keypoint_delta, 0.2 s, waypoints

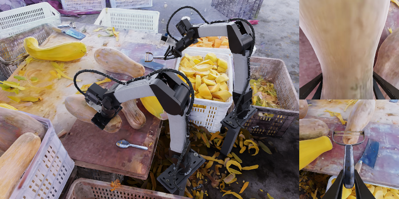R 94 741 1130, -71 70 3, 5 1 100, 24. L -194 806 722, -24 89 38, 57 -18 80, 91. Camera 1210, 0 69 73, 100 -1 0

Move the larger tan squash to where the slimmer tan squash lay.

R500500500501500511500500489 L487490504447497473494475538
